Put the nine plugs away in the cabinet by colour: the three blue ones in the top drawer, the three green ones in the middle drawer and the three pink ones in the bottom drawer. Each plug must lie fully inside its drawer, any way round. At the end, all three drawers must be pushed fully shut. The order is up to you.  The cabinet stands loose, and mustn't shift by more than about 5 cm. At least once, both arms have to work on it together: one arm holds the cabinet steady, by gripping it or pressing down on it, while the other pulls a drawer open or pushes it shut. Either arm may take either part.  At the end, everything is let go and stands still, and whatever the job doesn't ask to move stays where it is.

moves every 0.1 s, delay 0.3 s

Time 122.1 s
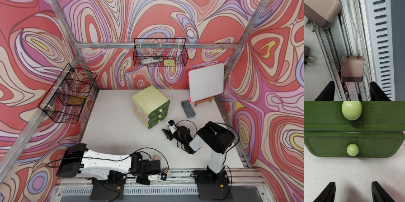C550 R524712365439536571576500565051 L496711282516599497480501402051

R487502512
R486503512
R488501512
R490500510
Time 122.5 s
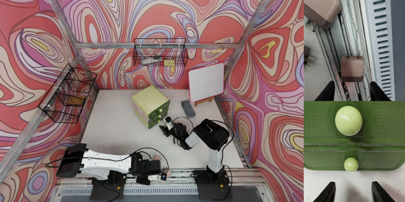C550 R519712372439534572576499565050 L496711282516599497480501402051

R491501509
R491501508
R490501509
R491501508
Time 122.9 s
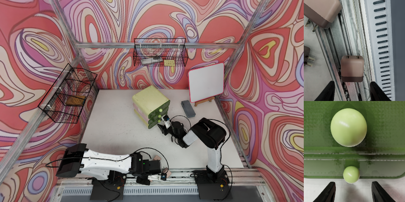C550 R516712375439534572576499565050 L496711282516599497480501402051

R492501505
R494501503
R495500501
R496499502
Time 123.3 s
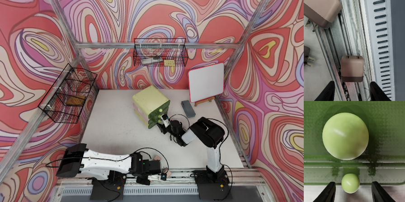C550 R514713377440534572576499565051 L496711282516599497480501402051

R496499502
R496498502
R496499502
R498500501
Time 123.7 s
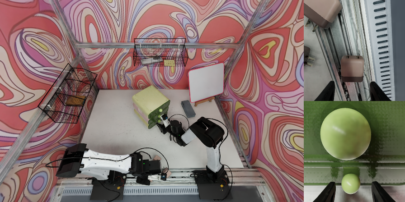C550 R514713377440535572576499564051 L496711282516599497480501402051

hold
hold
hold
hold
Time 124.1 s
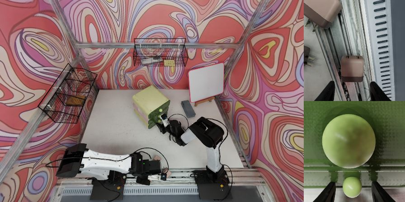C550 R513713378440535572577499564050 L496711282516599497480501402051

R499499500500500500462 L501500500500500500507
R499499500500500500462 L501500500500500500507
R499498500500500500479
R500498501500501500490
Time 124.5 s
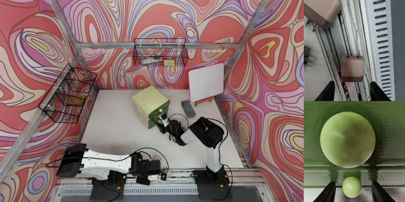C550 R513713378440535572577499564042 L496711282516599497480501402052

R500498501500501500489
R500498501500501500489
R504498496
R508499492499500499490
R518499480497500497490
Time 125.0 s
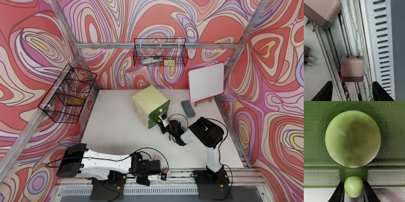C550 R513713378440535572577500564024 L496711282516599497480501402057

R527500468494500495490
R531500463493500494490
R531500463493500494490
R531499464494500495490
R529499466494500495490
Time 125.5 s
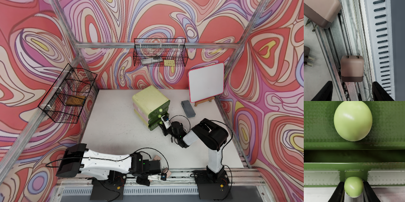C550 R518713372442540571577500564024 L496711282516599497480501402057

R522499475496500497490
R518499480497500497490 L502507500
R516498483 L503513500
R516498482498500498490 L503518500
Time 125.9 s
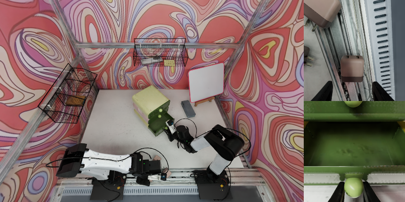C550 R525713362444548568577500564024 L496711282516599497480501402057

R515498484 L502518500
R513498487499500498490 L503515500
R511498489 L504511500
R510498490499500499490 L504510500
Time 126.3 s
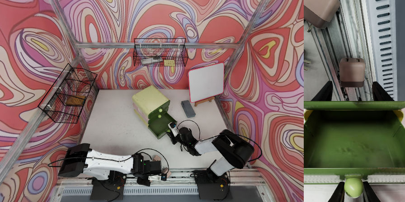C550 R530714356446552566577500564024 L496714282515599497480500402057

R510498491 L503510500
R510498491 L502511500
R509498491500500500490 L501511500
R506498493 L501508500
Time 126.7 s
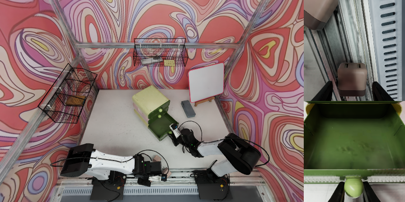C550 R533714353447555565577500564024 L497717282516599497480501402057

R505498496 L501505500
R504498498 L501503500
R504498498 L500503500
R503498497 L499503500
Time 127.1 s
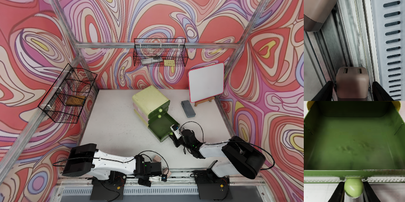C550 R534714351447556564577500564024 L498720282516599497480501402057

R503498497 L498502500
R502498498 L499501500
R501498499 L499501500
R500498500
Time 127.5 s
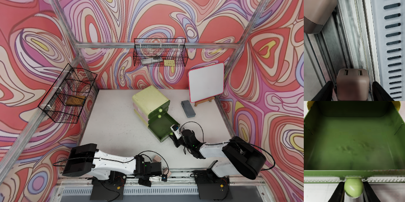C550 R535714350447556564577500564024 L498720282517599497480501402057

R500498501
R499498501
R499498501
R500498501
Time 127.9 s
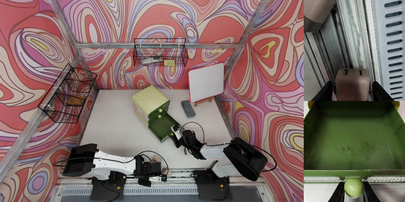C550 R535714350447556564577500564024 L498720282516599497480501402057

R500498501
R499498501
R499498501
R499498501
R499498501
R499498501
R499498501
R499498501
R499498501
R499498501
R499498501
R499498501
R499498501501500500527 L500499500500500500471
R499498501501500500527 L500499500500500500471
R500500500500499500519 L500499500500500500484
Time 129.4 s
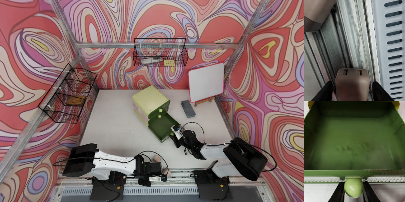C550 R535714350447556564577500564024 L498721282516599497480501402057

R501505498 L500499500500500500488
R502507497497500498500 L500499500500500500488
R502507497497500497500 L500499500500500500488
R502507497497500497500 L500490503499499499490
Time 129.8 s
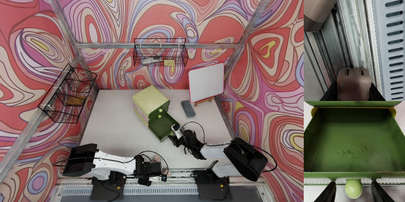C550 R535711351446552566577500564049 L498721282516599498480501402041

R502507497497500498500 L499480507499498498490
R503501491 L498471516498494493490
R504496485 L499464525498490488490
R505495484 L499469524498491489490
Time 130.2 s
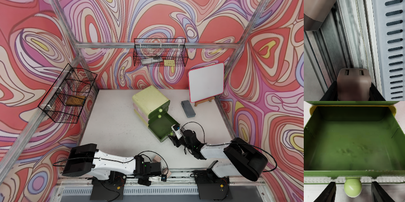C550 R535712350446553565577500563049 L497720283516599498480501402041

R504499473 L496474525497492489490
R503504463496501497500 L494478527497492490490
R503505460496502497500 L495479528497492490490
R502506461494503495500 L496480529498493490490
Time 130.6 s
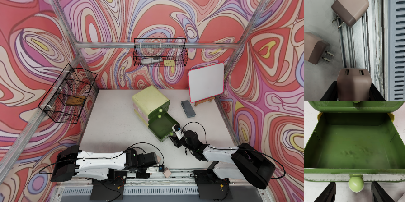C550 R535708348445551566576500564049 L496710291527596501492503400041

R502511462491505493500 L496481530498493490490
R501513460490506491500 L497479534499492489490
R500510462489507489500 L503476537500492489490
R499504466489508489500 L508475539501493490490
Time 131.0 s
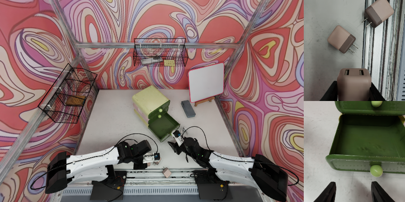C550 R531705335441551563573500568049 L493705301535593504506502400041

R500503468488508488500 L512476541501493491490
R505507472487508486500 L516482542500492494490
R508510474487508484500 L520484544501491496490
R510510476487507484500 L524485546501490496490
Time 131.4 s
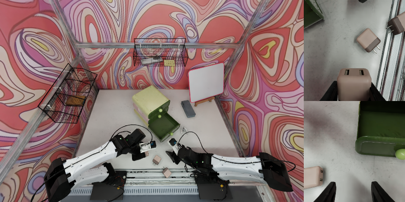C550 R527705320444561556571501571049 L491700314541591509521501402041

R510509477487506485500 L527487548501488498490
R510508478487505485500 L529490549501486500490
R509509477487504485500 L530493549501485502490
R509508483490503488500 L521494536502489501490
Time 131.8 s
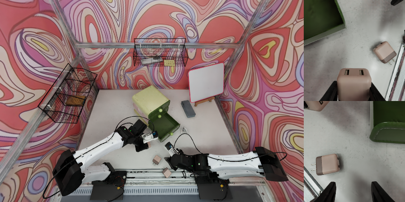C550 R525705311453574548572501569049 L495697326539591511530499405041

R509508483490502488500 L522496534501489503490
R509507481488502487500 L524498534499488505490
R506506479487501486500 L528501537497487507490
R506505476486501485500 L528506536495486509490
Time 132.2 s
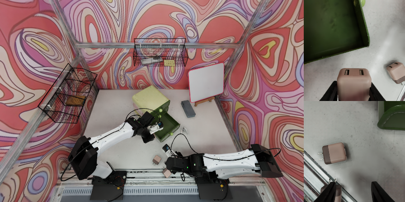C550 R524706306461583541574501568049 L502697337535593515540499409041

R508507475485501484500 L524510533493485511490
R510508477486501485500 L519510528494486510490
R511508475485501483500 L513518521494487510490
R511509473483500481500 L507524514493489510490
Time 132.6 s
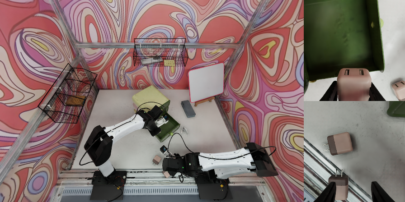C550 R524706300471591530574501567049 L512697349526595516552501414041

R510509475486500484500 L503529508494492507490
R511510480490501488500 L500530503496495505490
R513510484494501491500 L498526500498497502490
R511508488496501492500 L500523501
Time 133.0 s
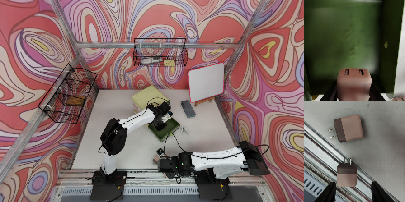C550 R523707294482597519574501567049 L517700356517598513560501420041

R509508491497501493500 L502521503
R508507494498501494500 L503519504
R507506494499501495500 L503518504
R507506494499501495500 L502519503
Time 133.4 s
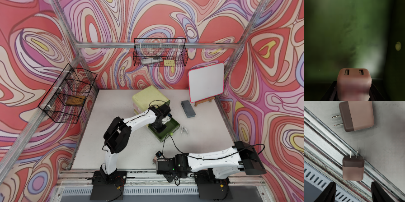C550 R524709289487599510574502568049 L516708356512599510563500422041

R507506494499501495500 L502519503
R507506495499501494500 L502519503
R507506496499501495500 L502516503
R507505497500501495500 L502513503
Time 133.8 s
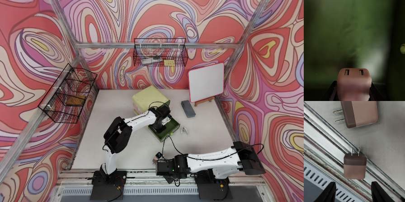C550 R524710288488599509574503568049 L516710356513599511563500422041

R506504498500501496500 L502510503
R507504498500501495500 L501510503
R507504499500501495500 L500509502
R506503499500501496500 L500505501
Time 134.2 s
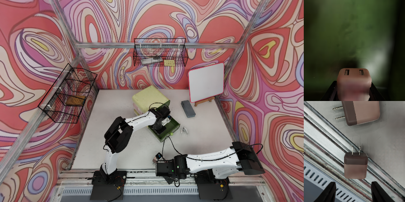C550 R524710287489599508574502567049 L516713356513598511563500422041

R504501499
R502500500
R501499500
hold
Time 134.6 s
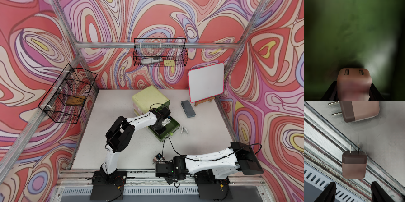C550 R525711287492599508574500567049 L517715356513599511563500423041

hold
hold
hold
R500500500500500500514 L499500500500500500514
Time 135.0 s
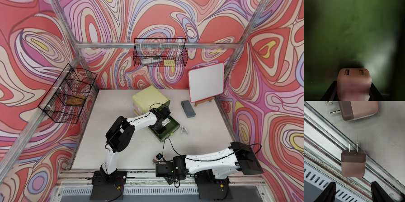C550 R526711287493599508575500567049 L517715357513599511563500423041

R500500500500500500514 L499500500500500500509
R500500500500500500508 L500500500500500500507
hold
hold
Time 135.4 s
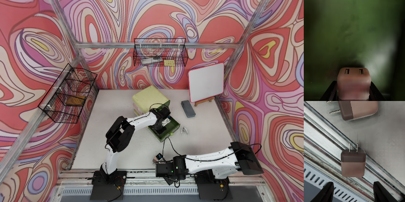C550 R526711287493599508575500567059 L517715357513599511563500423047

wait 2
L500489500
L501479501
L501464500
L502451501
L500454499
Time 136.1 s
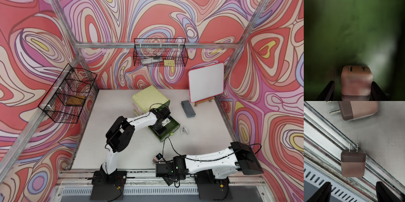C550 R526711287493599508575500567063 L517715356513599511563500423050

L490457487502498499500
L481459475503496497500
L481464474504496496500
L480467472507494493500
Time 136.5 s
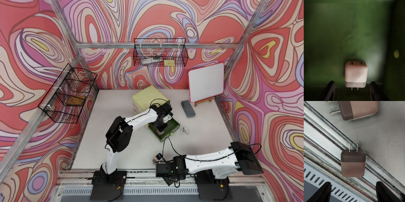C550 R526711287493599508575500567063 L518707358513599511563500423050

L480474472509491490500
L480480473509490490500
L479476481512489488500
L477474488514487487500
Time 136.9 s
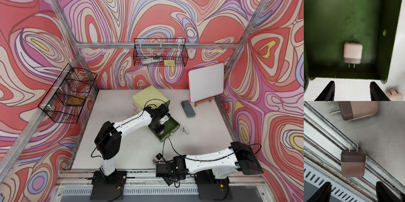C550 R526711287493599508575500567063 L513698351515598514566501425050

L475478490513488488500
L471477496512488489500
L468478501512487490500
L463479503511487491500
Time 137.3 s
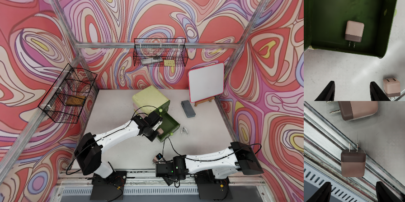C550 R526711287493599508575500567063 L502694340520595524574501433050

L472483505509490494500
R498505503 L472484508508490495500
R495510505500502500500 L468486509507490496500
R493514507500503500500 L460487509507488496500
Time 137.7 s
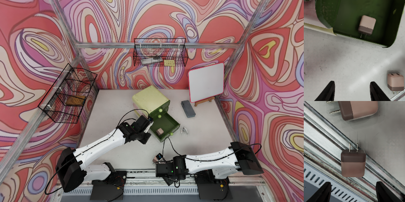C550 R526711287493599508575500567063 L491689338524590536581501442050

R494513506 L467485507507491496500
R495513505 L473487505505495498500
R497513504 L477491504503497499500
R500515504 L478494503502498500500
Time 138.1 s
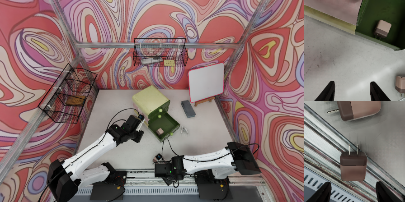C550 R525714287495600508575498566063 L480686340523587544588500453050

R503516504 L481494501502499499500
R503514504 L486494500
R503512503 L489494500502501499500
R503511503 L492495499502501499500
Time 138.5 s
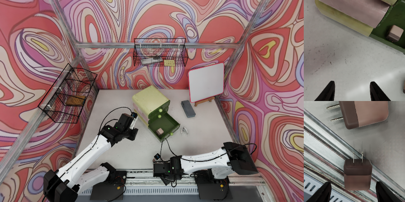C550 R523716288493599508576500566063 L472684343520585549592502460050

R504511503 L492495499
R504511503500501499500 L492494499502500498500
R504511503 L491494500
R505510503 L495495499
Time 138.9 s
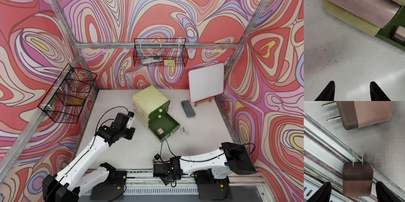C550 R523718288493599508576500565063 L468683344519585550592502462050

R505509503 L498496498
R506507503 L500496497
R506507503 L500496498
R506506503 L500496498
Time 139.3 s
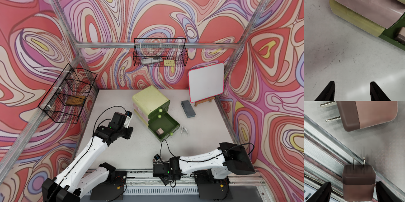C550 R522719288493599508576500565063 L466682344518584551593502464050

R506506503 L500496498
R505505502 L500496498
R503503501 L501498499
hold
